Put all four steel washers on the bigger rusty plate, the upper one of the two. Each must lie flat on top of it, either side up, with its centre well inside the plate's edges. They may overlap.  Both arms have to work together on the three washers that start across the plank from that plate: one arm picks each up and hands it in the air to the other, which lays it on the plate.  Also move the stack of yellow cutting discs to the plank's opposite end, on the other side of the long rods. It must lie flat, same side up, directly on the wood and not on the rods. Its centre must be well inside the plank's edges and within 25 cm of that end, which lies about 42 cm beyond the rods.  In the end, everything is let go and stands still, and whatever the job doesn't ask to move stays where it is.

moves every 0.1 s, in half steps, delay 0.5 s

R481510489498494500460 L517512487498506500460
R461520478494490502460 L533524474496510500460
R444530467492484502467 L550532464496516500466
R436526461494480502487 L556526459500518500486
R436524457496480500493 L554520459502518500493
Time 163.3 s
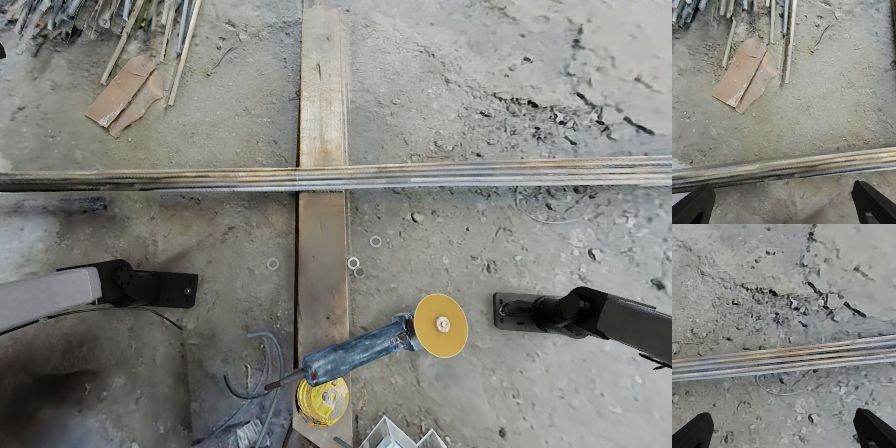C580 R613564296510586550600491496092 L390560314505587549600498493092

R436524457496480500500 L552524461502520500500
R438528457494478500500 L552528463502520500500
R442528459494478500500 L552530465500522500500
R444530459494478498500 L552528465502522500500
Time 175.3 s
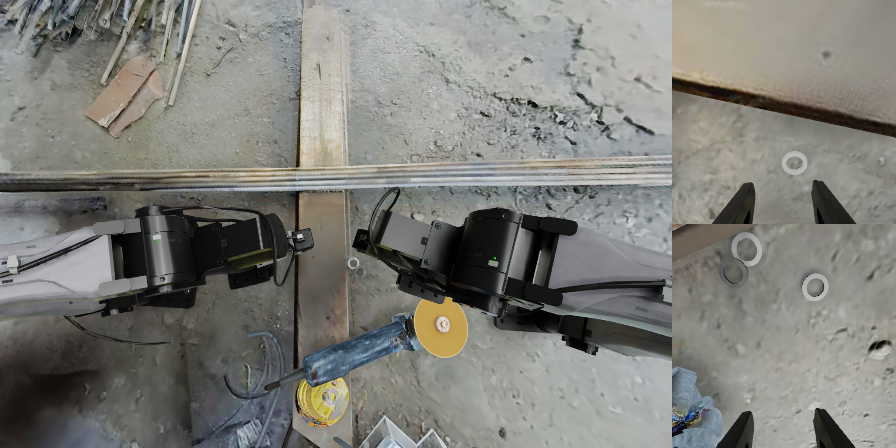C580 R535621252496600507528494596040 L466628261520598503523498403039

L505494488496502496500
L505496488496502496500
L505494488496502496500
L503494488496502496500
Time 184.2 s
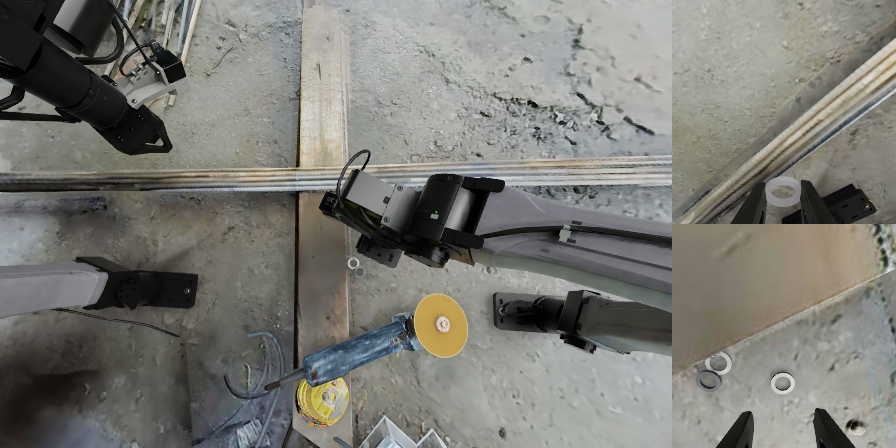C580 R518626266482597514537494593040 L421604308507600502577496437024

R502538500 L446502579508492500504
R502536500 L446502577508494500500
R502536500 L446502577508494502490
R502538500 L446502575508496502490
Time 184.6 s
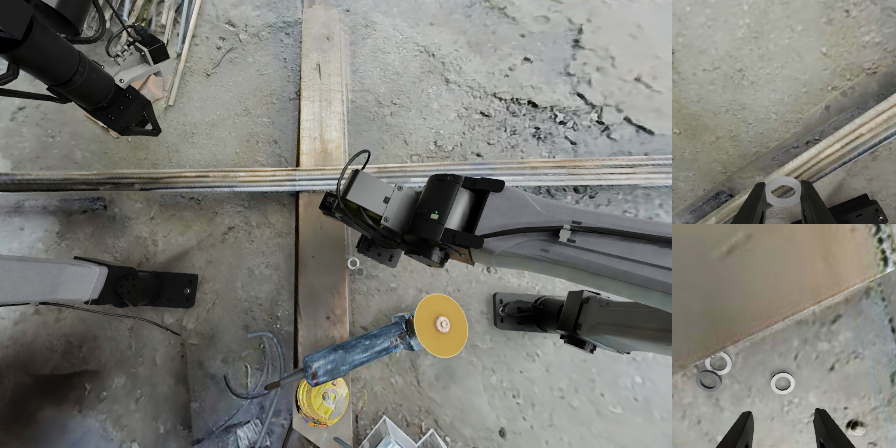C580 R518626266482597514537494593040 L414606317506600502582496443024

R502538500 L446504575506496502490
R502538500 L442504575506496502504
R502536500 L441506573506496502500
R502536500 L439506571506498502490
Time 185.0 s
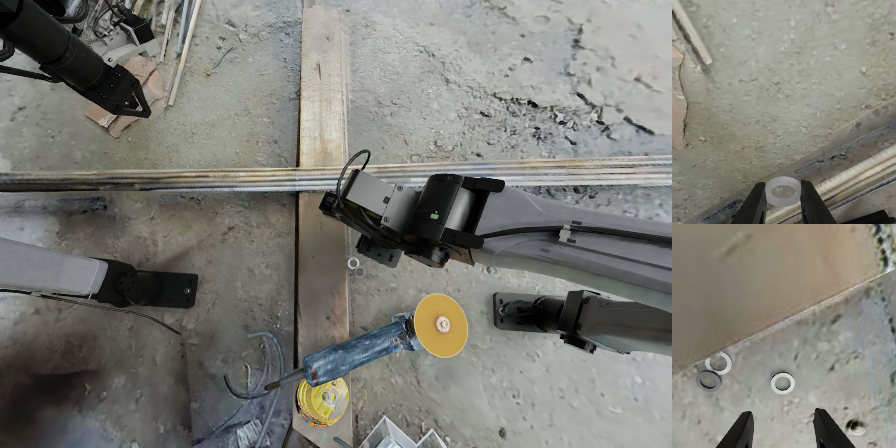C580 R518626266482597514537494593040 L406609327506600504586497449024

R502532498 L439506571
R500524498 L439506571504500502490
R500522498 L439508567504500502504
R500522498 L441510561
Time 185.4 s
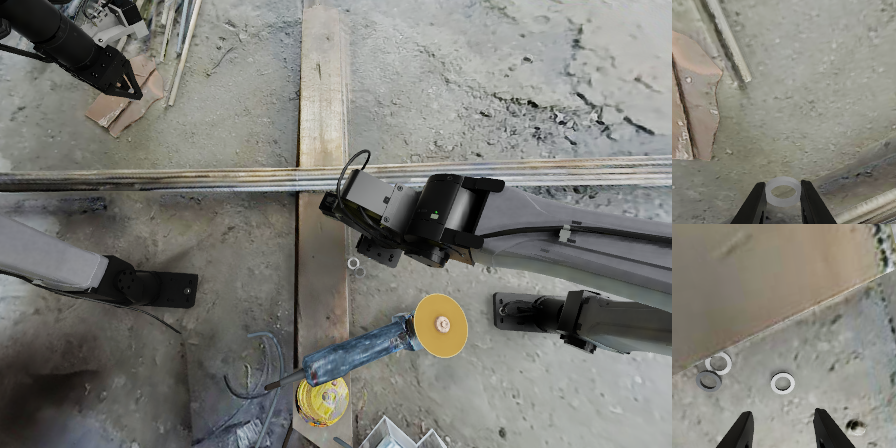C580 R518627266482597514537494593040 L398611338505600506587498452024

R500522498 L441510555498500502490
R500522498 L440510551
R500522498 L440516545494502502490
R500522498 L440520537492502500504
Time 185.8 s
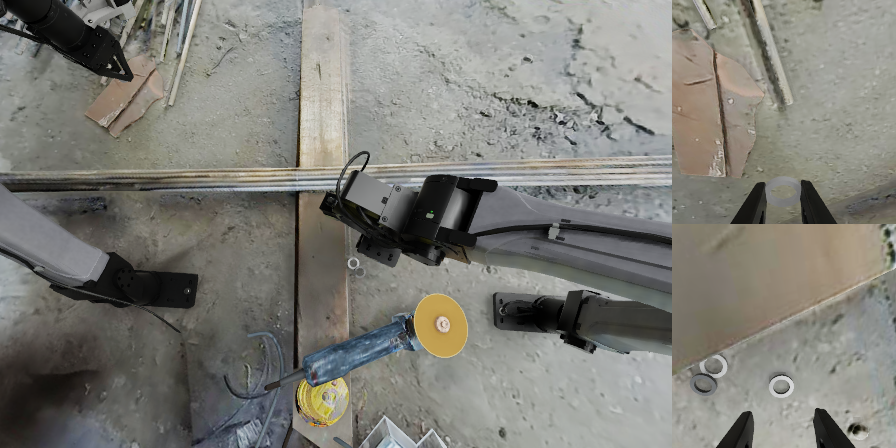C580 R518628266483598513537494593040 L390613350505599509588500453024

R500518496 L443532529490502500500
R500514496 L447542525490504500490
R500514496 L456560510488502497490
R500514496 L466564500490502494490
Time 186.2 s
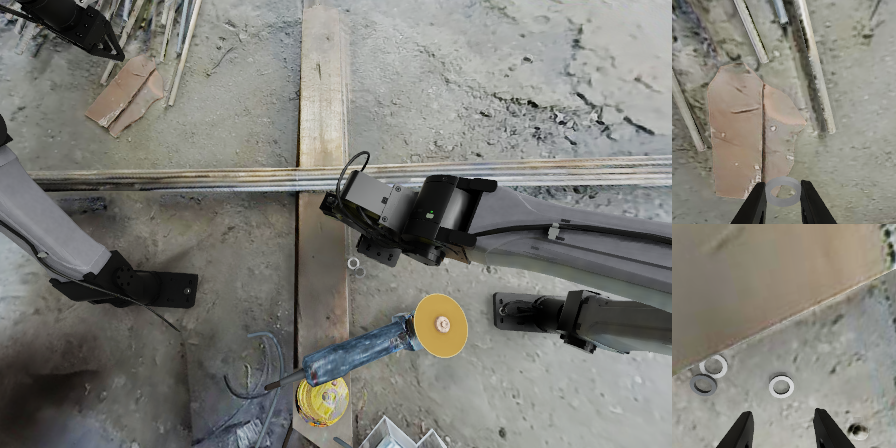C580 R518629266483598514537494593040 L382615363504599514589503454024

R500514496 L475552489490500492504
R500514496 L484544493496500490500
R500514496 L488544499500500490490
R502512496 L490550498500500490490
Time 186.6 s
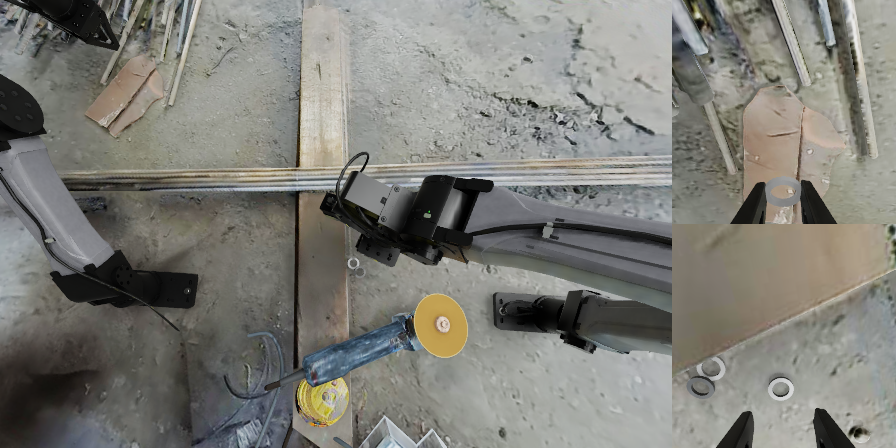C580 R518629266483598513537494593040 L375620372503599516588505453024

R500508498 L488536505504498490490
L486514511508498492504
L486508511508498494500
L488510507506498496490
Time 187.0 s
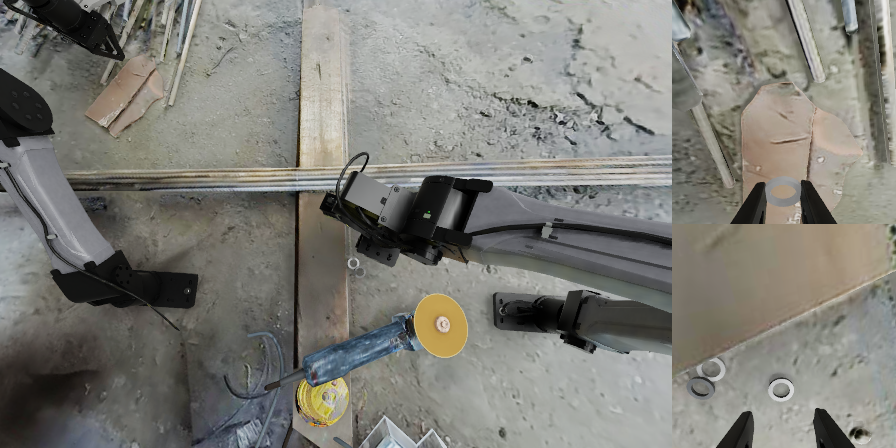C580 R518630266483598513537494593040 L373628371505599511588500453024

L488512503
L488512503
L488506505506500496504
L488498505506500496500
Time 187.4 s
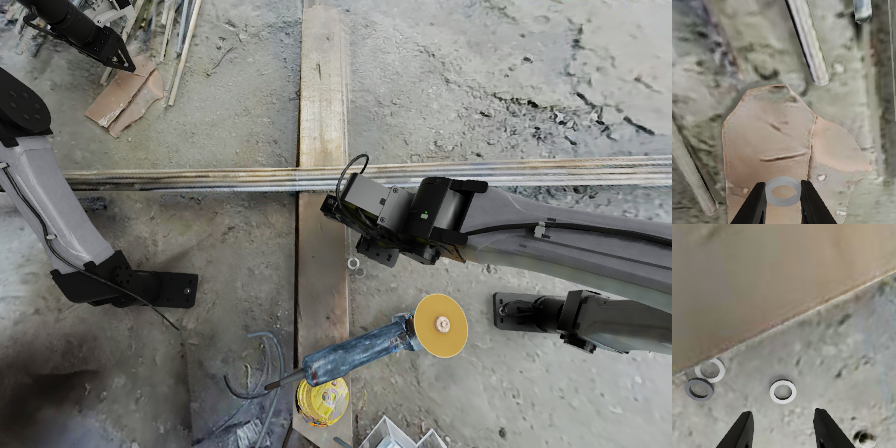C580 R519631266484598512537495593040 L373634371509599510588497453024

L488492505506498496490
L486488505
L486488503
L486486501504498498504
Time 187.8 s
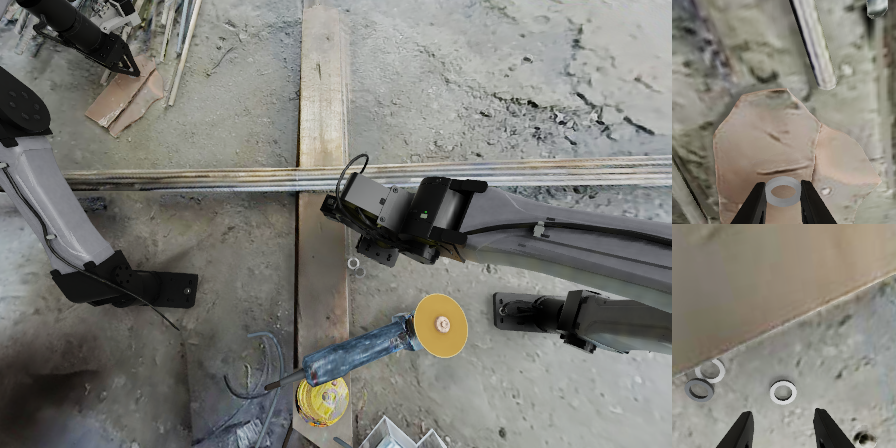C580 R518631266483598512537495593040 L373638371509599509588496453024

L488486501
L488488501502498498490
L488486501
L488486501
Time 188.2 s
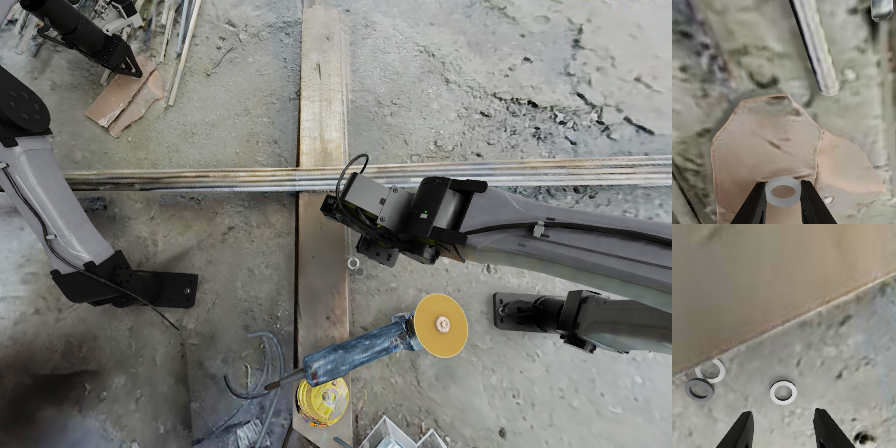C580 R518631266483598512537495593040 L373639371510599510588496453024

L488486501504498498504
L486486503
L486486501504498498490
L488486501
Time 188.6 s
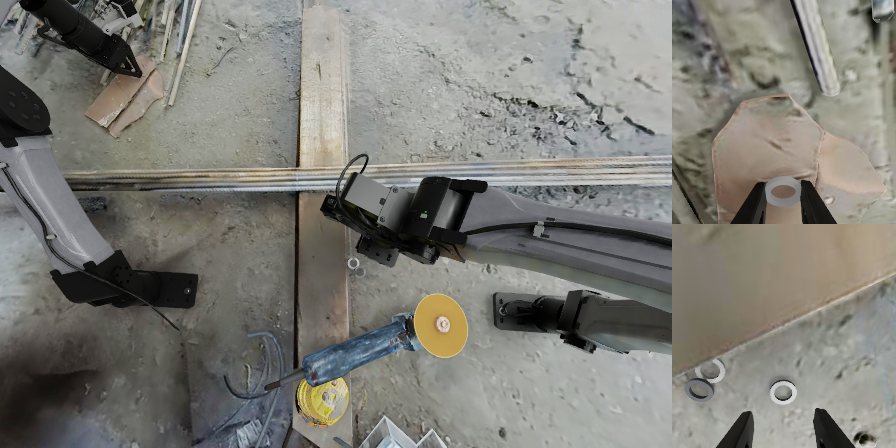C580 R518631266483598512537495593040 L373639371510599510588496453024

L488486501
L488486501504498498504
L488486501
L488486501502498498490
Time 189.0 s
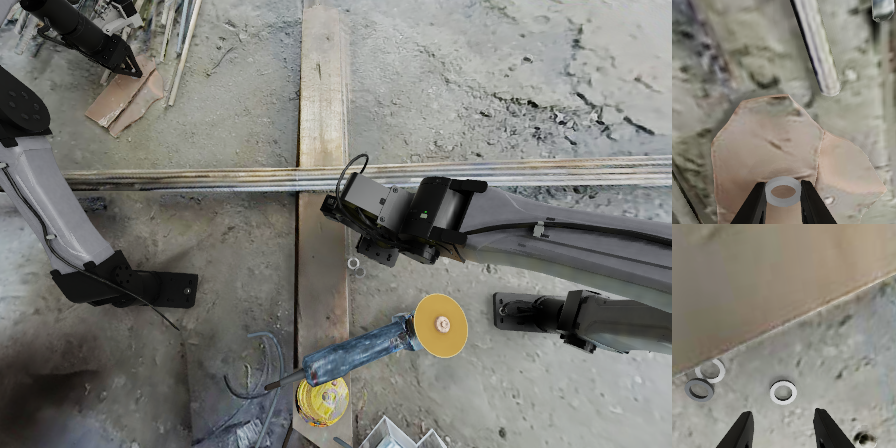C580 R518631266483598512537495593040 L373639371510599510588496453024

L488486501
L486484501
L486484503504498498504
L486484503
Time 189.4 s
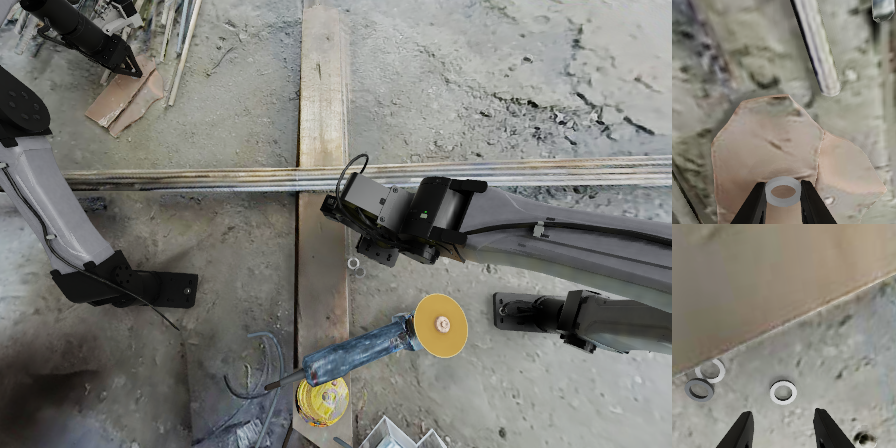C580 R518631266483598512537495593040 L373640371510599510588496453024

L486484503504498498490
L486484503
L486484503
L486484503504498498504
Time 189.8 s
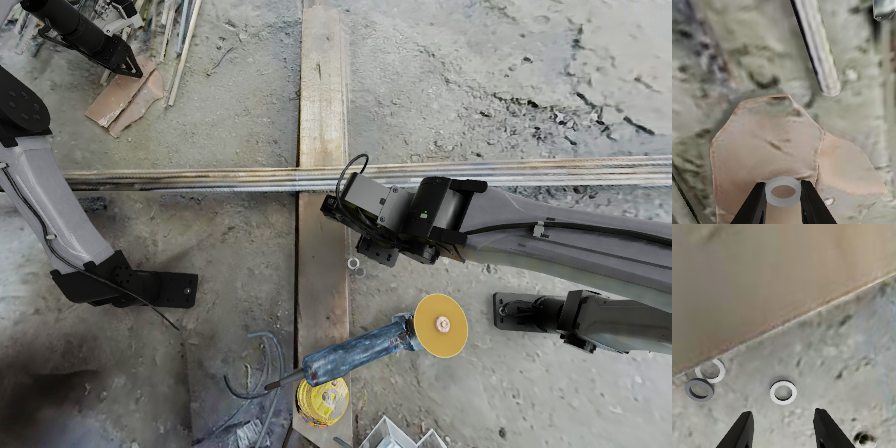C580 R518631266483598512537495593040 L373640371510599510588496453024

L486484503
L488484503504500498490
L492484504
L494484504
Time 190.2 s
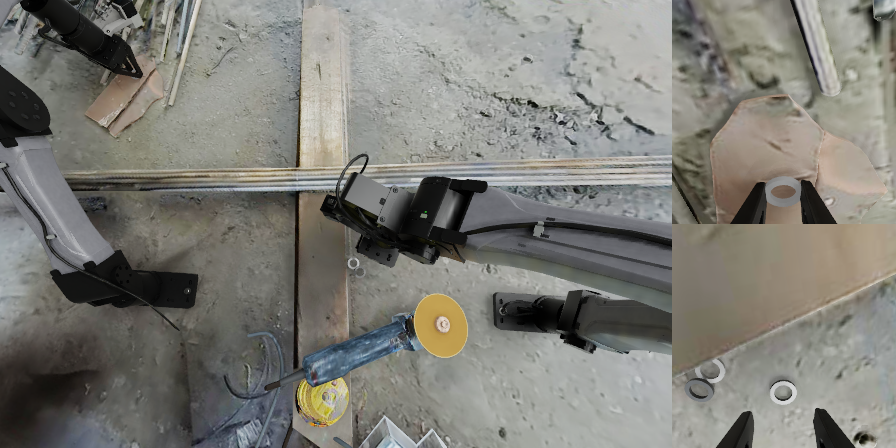C580 R518631266483598512537495593040 L373640371510599510588496453024

L494484504504500498504
R502514498498500494500 L488490509
R504530498496500490500 L483496513504500500490
R506542496493500486500 L481502513
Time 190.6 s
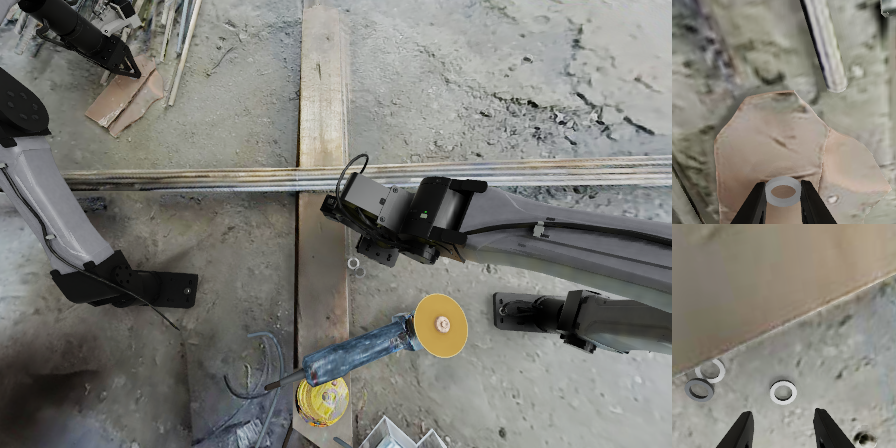C580 R518631266483598512537495593040 L372640371510599510589496454024

R506540496495500488500 L482514507
R504530498496500490500 L486524499496500496514
R502524498498500492500 L490524498496500496513
R502524498498500492500 L490514498498500498509
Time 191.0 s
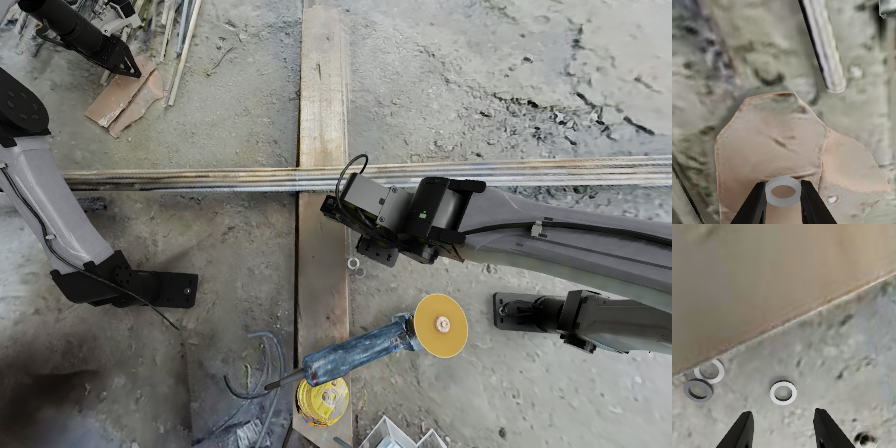C580 R519632266485598511537495593040 L372639372510599511588496454024

R502524498498500492500 L492504498
R502520498498500494500 L494480498
R504524498498500492500 L494458498500498496500
R506530496496500490500 L502440490506486492500
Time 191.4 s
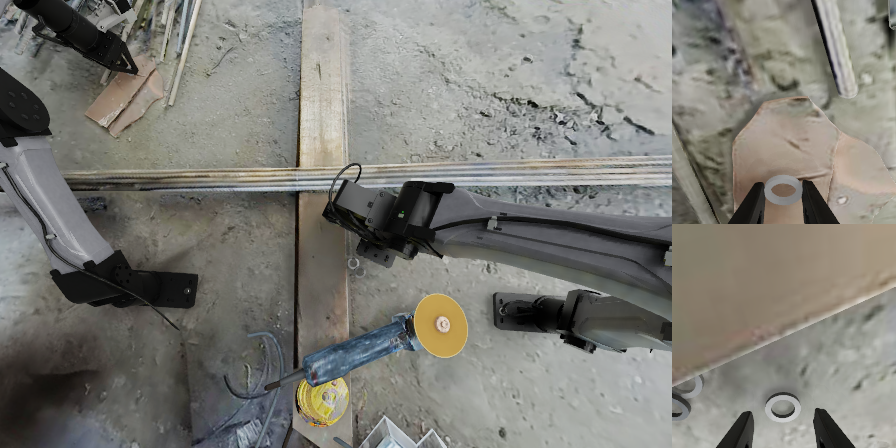C580 R521639265493599508537496593040 L370639373510599513589497454031

R508534496496500490500 L509440476509476488500
R508534496498500490477 L520438459511468483500
R508534496498500492477 L523410475525464485500
R508530500502500492488 L526400491537462486540
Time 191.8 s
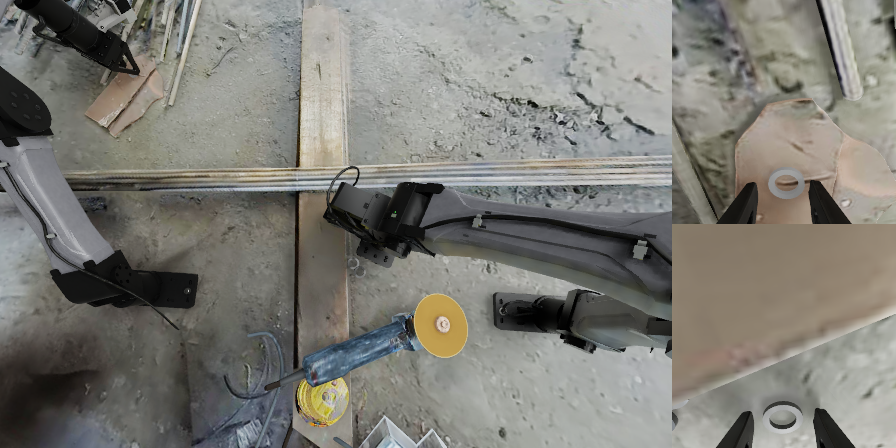C580 R521642264495600506536496593040 L370637374509599514589498454036

R508526500502500492494 L534410490539462484540
R506518500502500496494 L539430486537464482538
R502510502504500498494 L543440486537466480518
R502486502504500498504 L549442488537468478509
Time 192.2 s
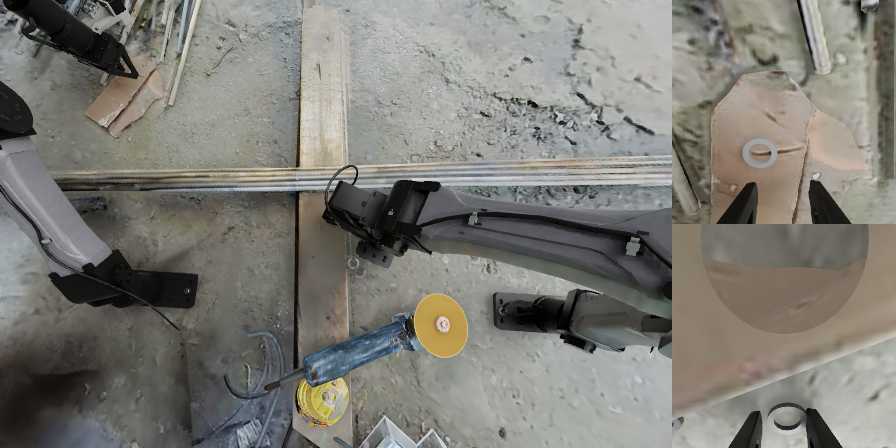C580 R521642264496600504537498593027 L373634367513598512592492461036

R504462502 L554438491537472476500
R502438502502502508500 L556434493537474476500
R498412504503504518500 L556434491537474474500
R492392508504506534500 L557436487535476472500
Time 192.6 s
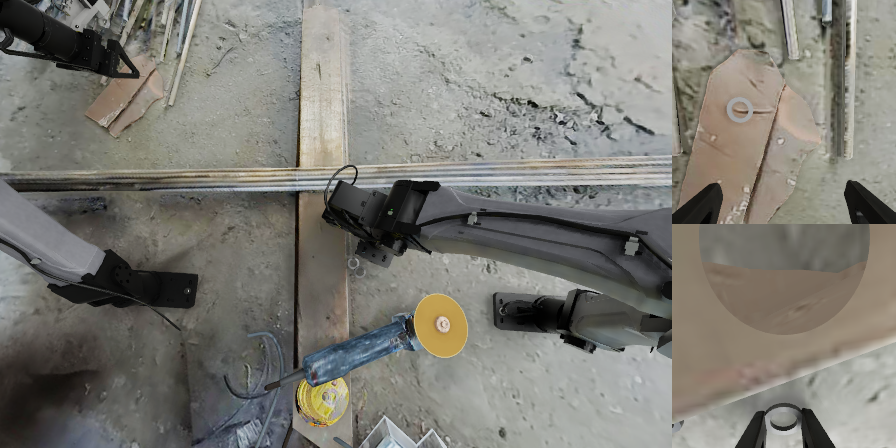C580 R521642264496600504537498593024 L377625359516595526597490477086

R488384509502508546500 L557436485533476472500
R482396507500506550500 L557436485533478470500
R470410509500504552500 L557436483531480468500
R451418516503502556500 L557438481530482467500
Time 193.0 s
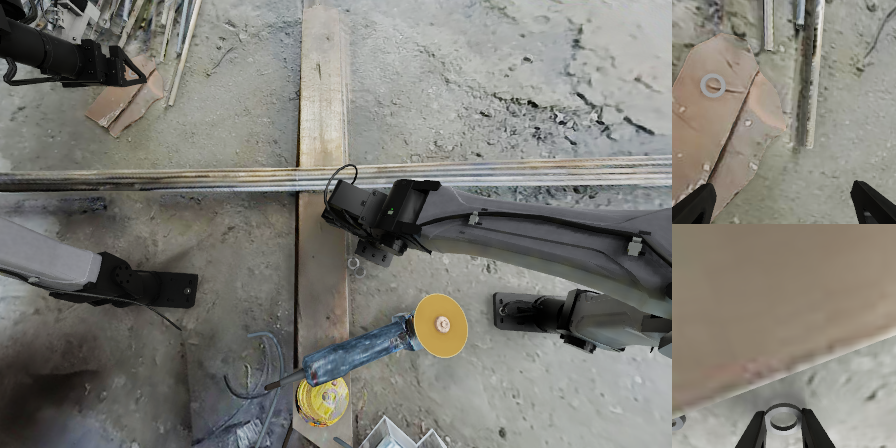C580 R521640264495600504537498593024 L384621351520590539598482490091

R441418521503500560500 L557436481528484467500
R433414527507498564500 L557438479528486467500
R429410529509496566500 L557436477526486465500
R425406530511492566500 L557438475526488465500
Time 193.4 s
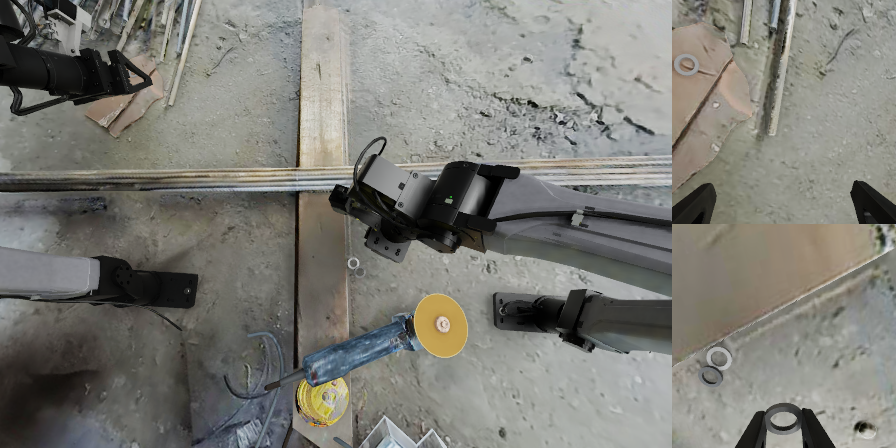C580 R520626267475597507541504591024 L391616343525583550596471499091

R425400532513490567500 L559438475524490463500
R423396532517488567500 L559438473524494463500
R425394532519488569500 L559438473522494463500
R425388530523486569500 L559438471520498461500
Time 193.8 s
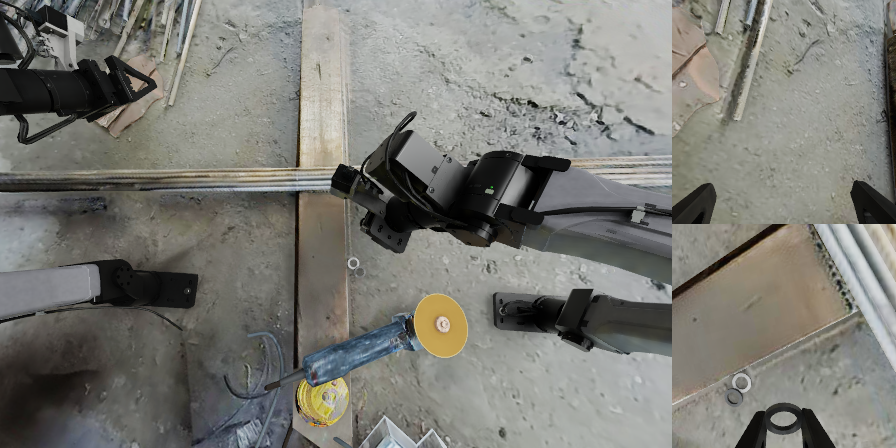C580 R514620270453588508541514590024 L399612336532574559591458504091

R427386530525484569500 L559438469518498461500
R427384532527482567500 L558440467518502461500
R429390531527480565500 L560442465516502461500
R429400529527478561500 L558440465514506459500
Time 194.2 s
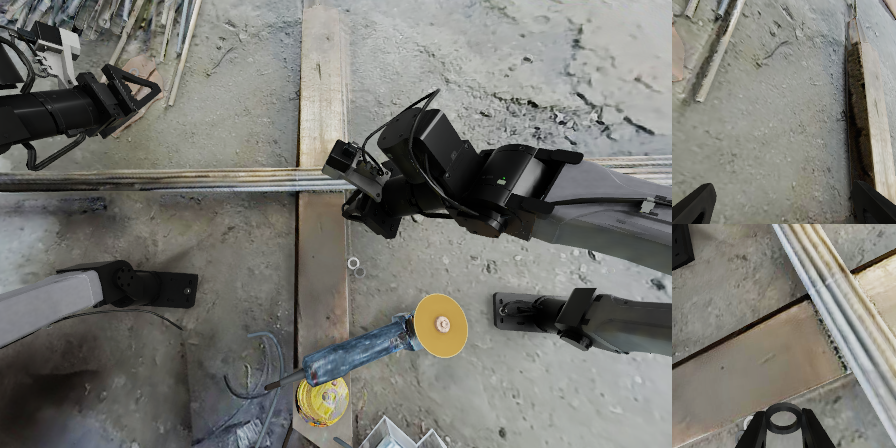C580 R503613276430571509534521592024 L408607328541563566581442505091

R429402529529478561500 L558440465514506459500
R421398526533476562500 L558440463512508459500
R413390524537472564500 L560442459510512459500
R411396514539470564500 L558440459510514459500
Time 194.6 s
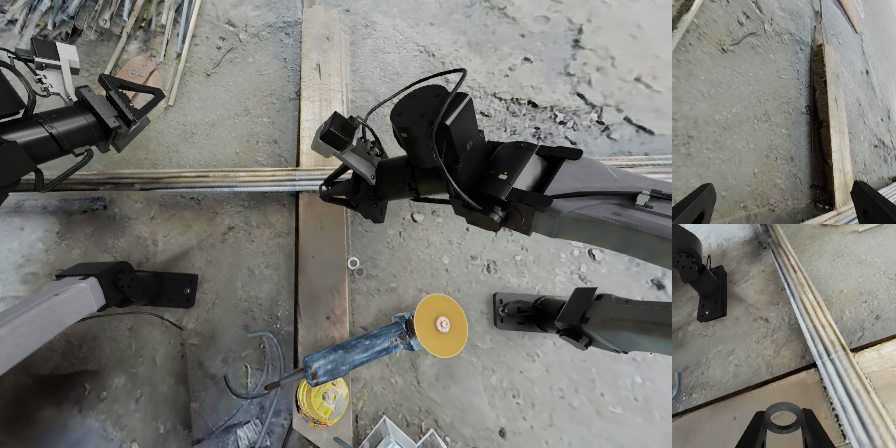C580 R495604281415551510524521595024 L415603321549554569572431503091

R416410504539468564500 L556440457508516460500
R430426493535472554500 L558440455506518462500
R439436485530476545500 L558440455506520462500
R459434482524484533500 L558440453504522462500
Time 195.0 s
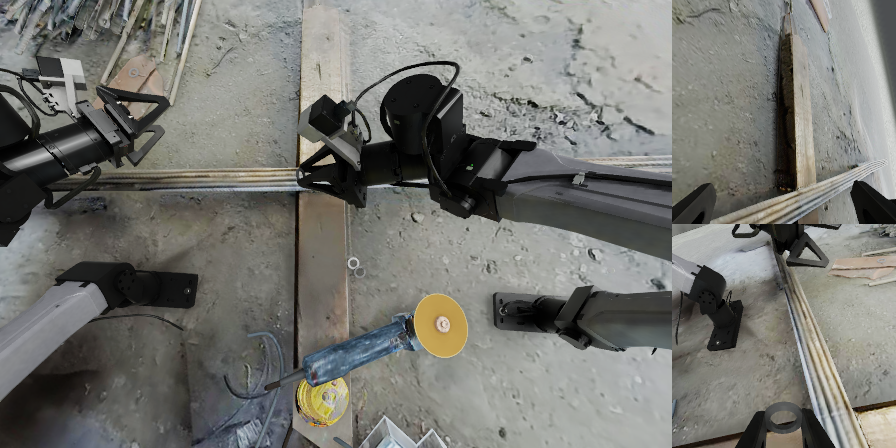C580 R485601286405532506512518598024 L423599314559543568558419500091

R473432479519488527500 L556442453502522462500
R483438481515492521500 L556440451502526462500
R487448485511494517500 L556440449500528464500
R487454487509494516500 L558442451500530464500
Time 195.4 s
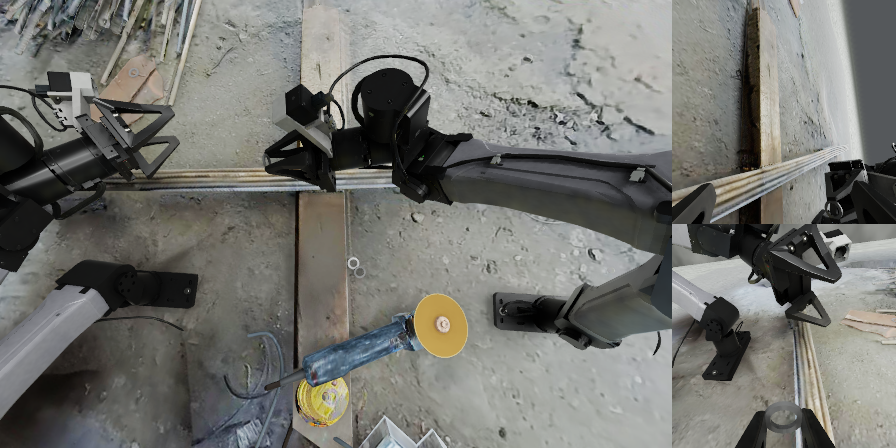C580 R473600291401511497498508600024 L431595307571532563543410497091

R487456487509494514500 L562442451498532464500
R487458487509494514500 L566452459498534466500
R487460487509496512500 L566454467498534468500
R487462489509496512500 L549460480501526474500
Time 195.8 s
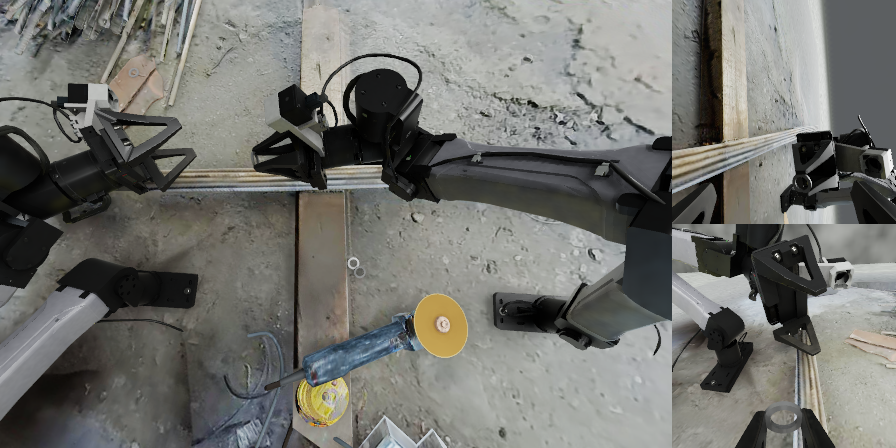C580 R470597291400504494494502600024 L441591299583520552526403497091

R487462489507496512500 L541466488503522476500
R487462489507496512500 L538466492507518476500
R487462489509496512500 L538466490507518478500
R487462489509496512500 L534464490509516480500
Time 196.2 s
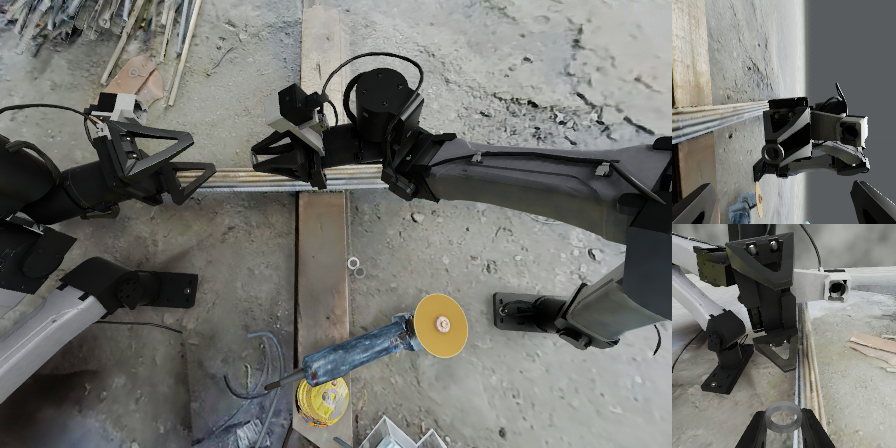C580 R469596291400503493493502600024 L450588292592512538513401499091

R487462489509496512500 L522462493511512481500
R487462489507496512500 L518464493513510485500
R487462489507496512500 L516468495513508487500
R489466488506496510500 L520476495512508489500
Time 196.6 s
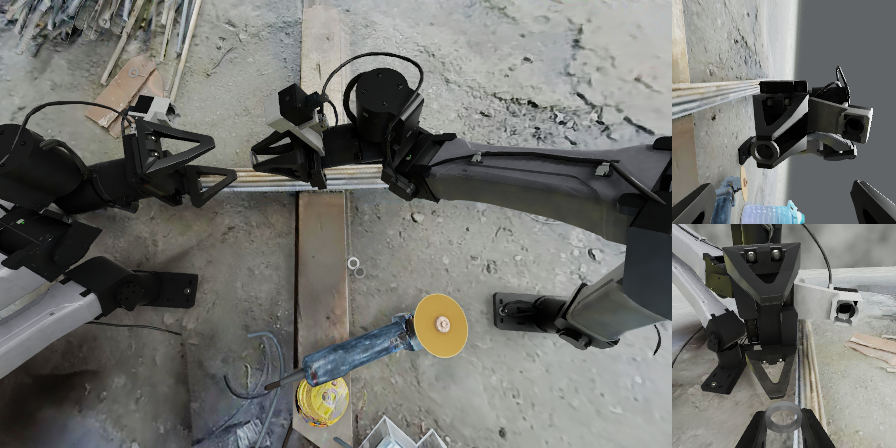C580 R469596291400503493493502600024 L457589291596507528506400506091

R494474490504496508500 L520478495512508491500
R494476490504498508500 L520478497512508491500
R494476490504498508500 L514474497514506491500
R494476492504498508500 L510470498514504491500
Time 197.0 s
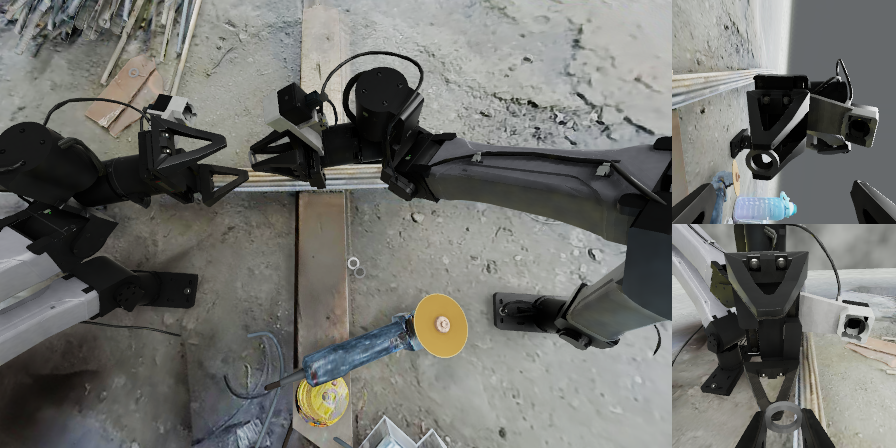C580 R469595290400502492493500600024 L461589291597503522502400507091

R494476492504498508500 L506466498514504491500
R494476490504498508500 L506466496512502491500
R494476490504498508500 L506468498512502491500
R494476492504498508500 L504468498512502491500
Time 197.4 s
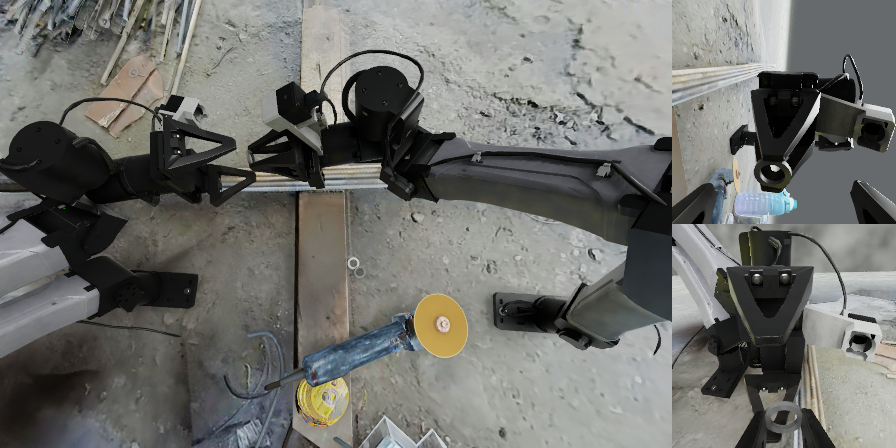C580 R469594290400502492492500600024 L464591291598503519502400508091

R494478492504498508500 L504468500512502491500
R494478490504498508500 L504470500512502491500
R494478492504498508500 L504470500512502493500
R494478490504498506500 L504472500512502493500
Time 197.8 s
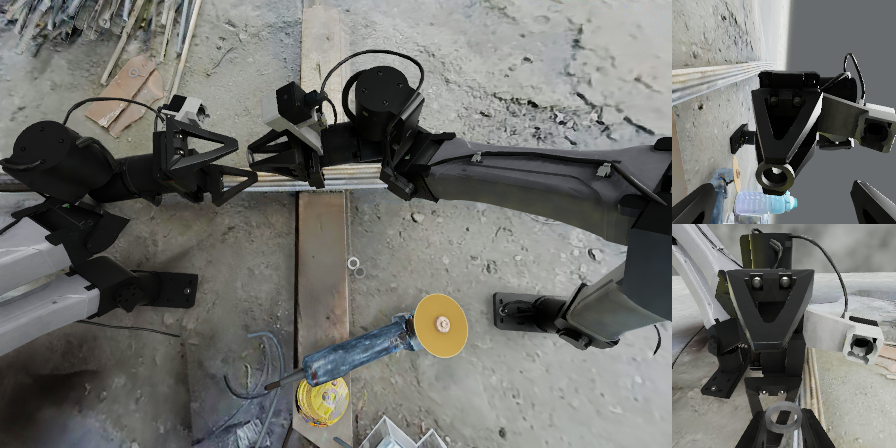C580 R469594290400501492492500600024 L464591291598503519501400507091

R494480490502498506500 L504472500510502494500
R494480490502498506500 L504472500510502494500
R494480490502498506500 L504472500512502493500
R494480490504498506500 L504472500510500494500
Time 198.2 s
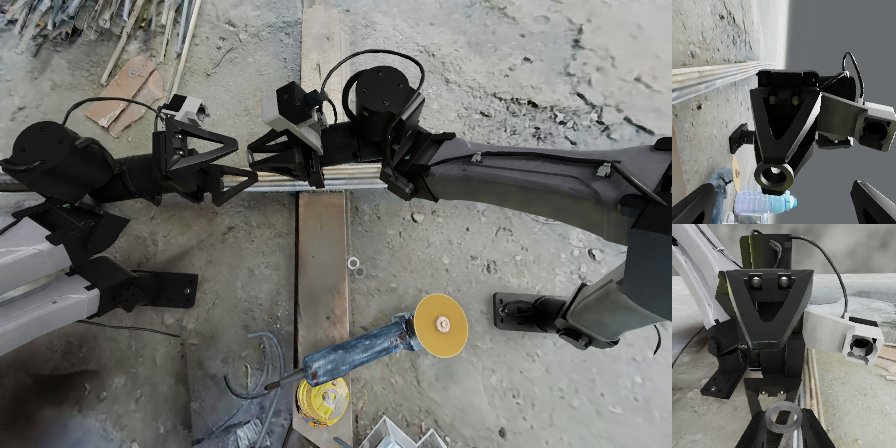C580 R469594290400501492492500600024 L464591291598502518501400507091

R494480490504498506500 L504472500510500494500
R494480494504498506500 L504472500510500494500
R496480496502498506500 L504472500510500494500
R496480496502498506500 L504472500510500494500
R496480496502498506500 L502472502510500494500
R496482496504498506500 L500474502510500494500
R496482496504500506500 L500476502508500494500
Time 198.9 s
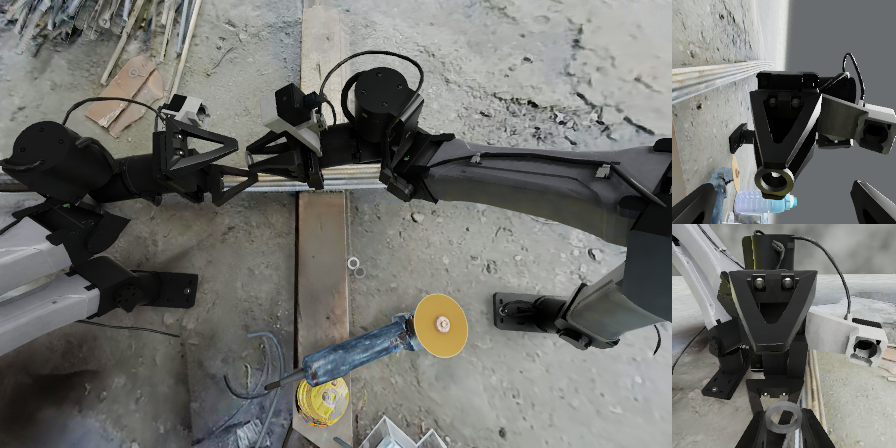C580 R468594290400501492492500600024 L464591291598502518501400507091

R496484496 L500478502508500496500
R496488496 L500482504506500496500
R498488498 L500482504506500496500
R498488498 L500482504506500496500
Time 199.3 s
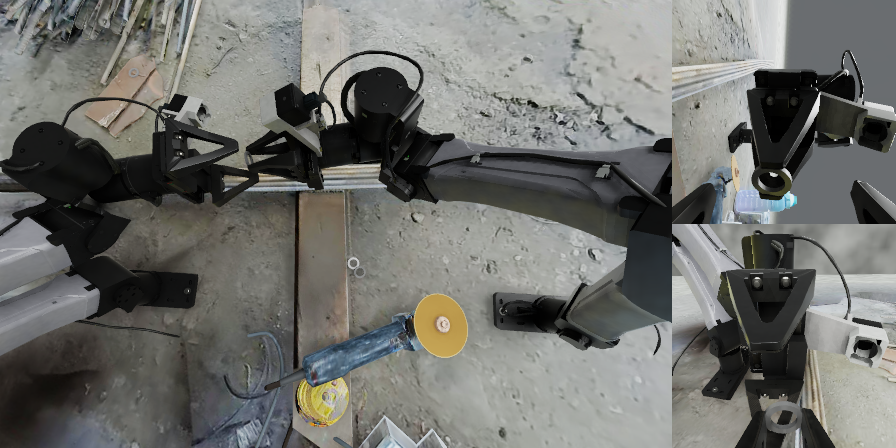C580 R468594290400501492492499600024 L465590291598501517500400506091

R498488498 L500484504
R498488498 L500486504
R498488498 L500488504
R498488500 L500488504
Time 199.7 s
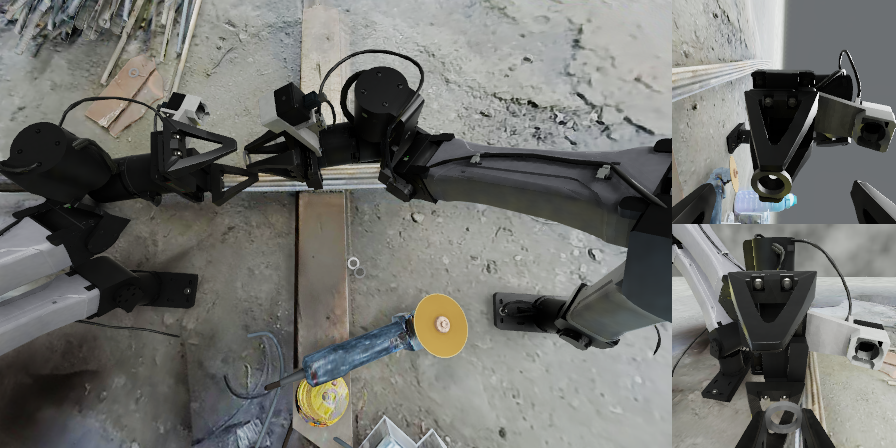C580 R468593289400500491491499600024 L465589291598500517499400504091

R498490500 L500488504
R498492502 L500490504
R500492502 L500490504
R500492502 L500490504
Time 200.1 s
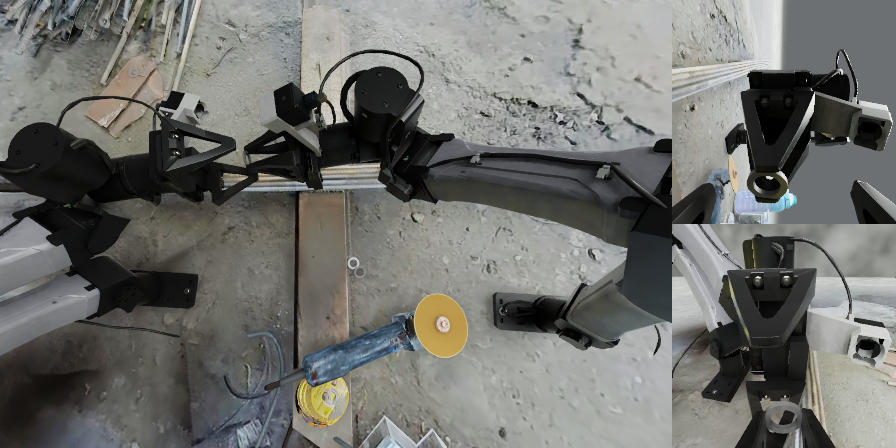C580 R468593289400500491491498600024 L465588291598499517499400504091

R500494502 L500490504
R500494502 L498490510502496500500
R500494502 L499490516502492500500
R500494502 L497492518502490500500
R500494502 L497494516502490500500
R500494502 L497496516500490500500
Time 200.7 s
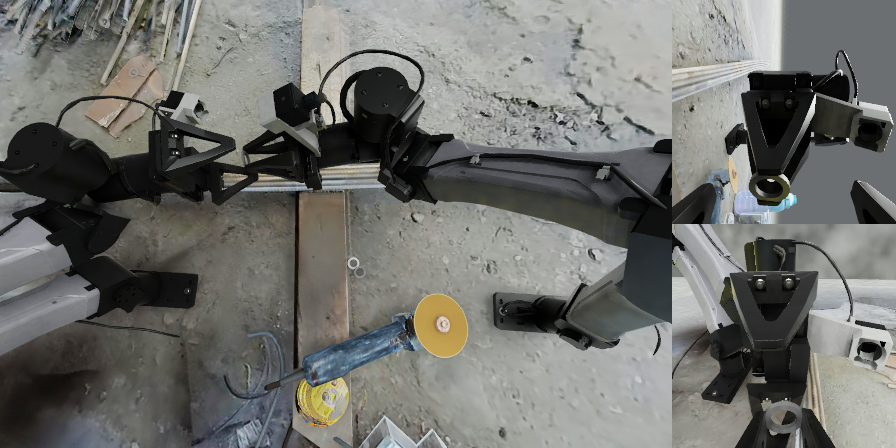C580 R468592289400499491491498600024 L465588291598499517498400503091

R500494502 L497496514500492500500
R500496502 L499496512500492500500
R500494502 L498496510500494500500
R500496502 L498496510
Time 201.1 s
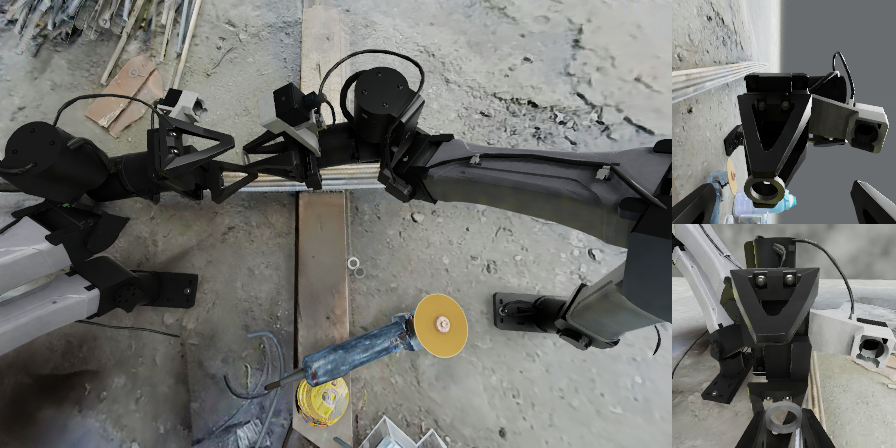C580 R468592289400499491491498600024 L465587291598499518498400503091

R500496502 L498496508
R500494502 L498496508
R500494502 L498496508
R500496502 L498496508
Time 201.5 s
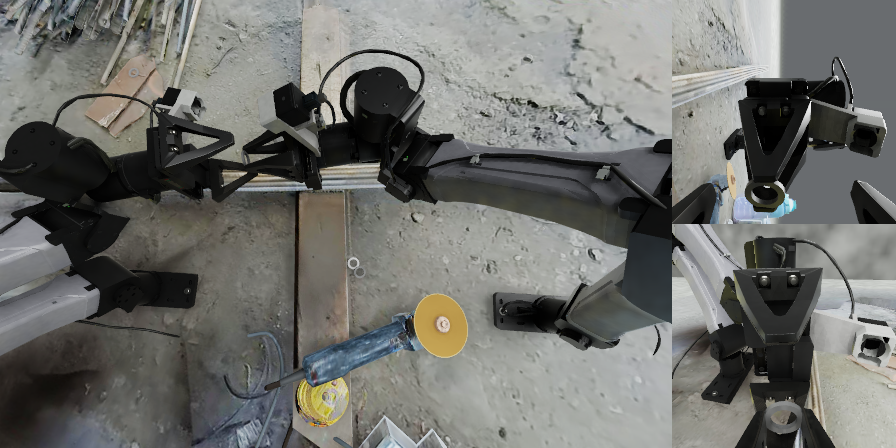C580 R468592289400499491491498600024 L465587292598498520498400502091

R500496502 L498496508
R500496502 L498496506
R500496502 L498496506
R500496502 L498498504
R500496502 L498498504
R500496500 L498498504
L498498504
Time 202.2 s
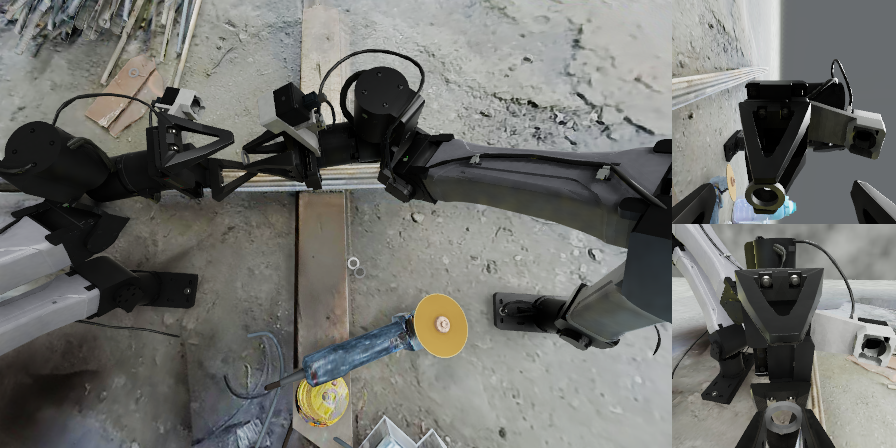C580 R468592289400499491491498600024 L464587292598498521498400502091

L498498504
L498498504
hold
hold
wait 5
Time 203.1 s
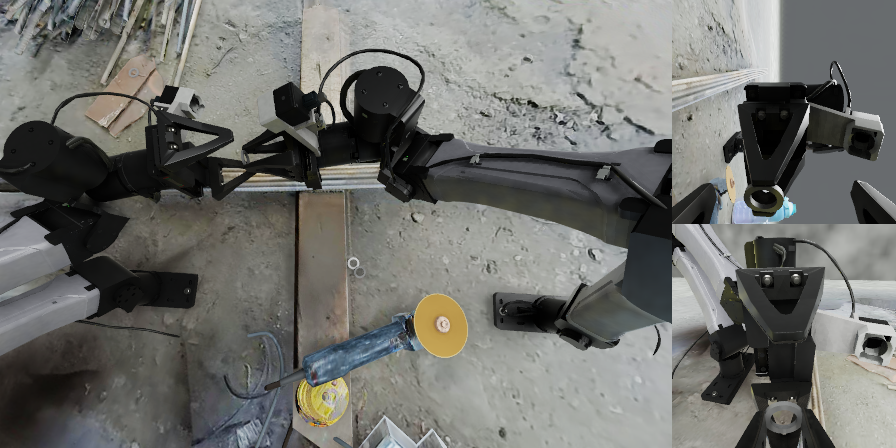C580 R468592289400499491491498600024 L464587293598498522498400502091

hold
hold
hold
L500500500502500500460
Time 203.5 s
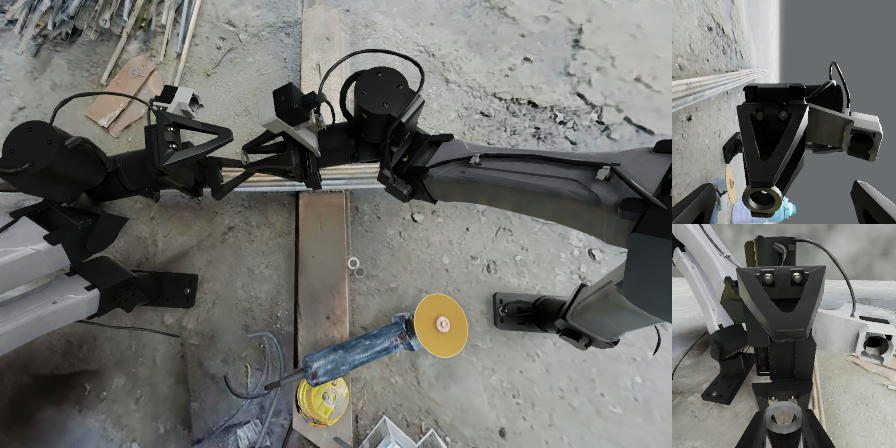C580 R468592289400499491491498600024 L464587293598498522498400502091

L500500500502500500460
L500500500502500500460
L500500500502500500464
L502498500502500500473
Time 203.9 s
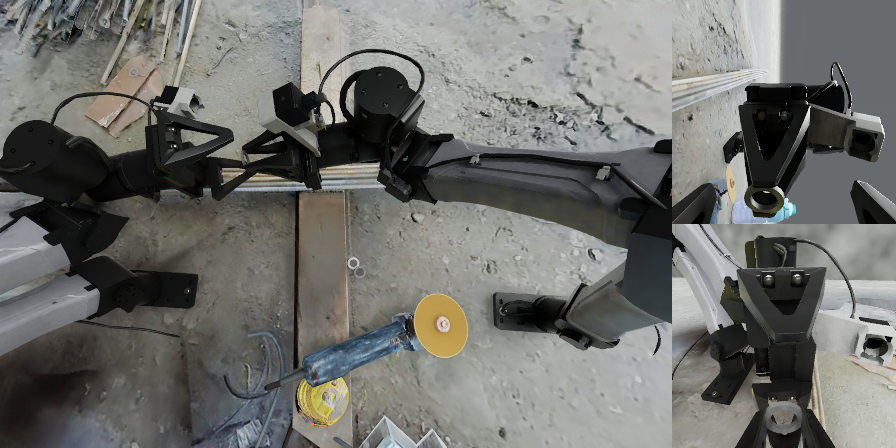C580 R468592289400499491491498600024 L464587293598499522498400503091

R500512500496500496500 L502492500504500498490
R500514500496500494500 L500492500504500498493
R500514500496500494500 L500492500504500498493
R500514500496500494500 L500492500504500498493
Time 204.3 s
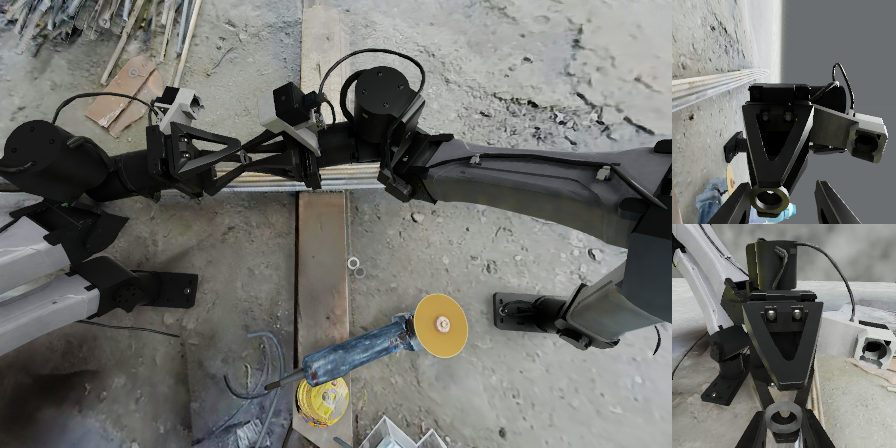C580 R468591289400497491491496600024 L464588293598500522499400504035

R502514500496500494517 L500492500
R502514502496500494517 L500492500
R526514503494506490511 L476494501506490502490
R550512506491514484500 L452496500508482504490
R572518497489522473500 L430506509513470513490
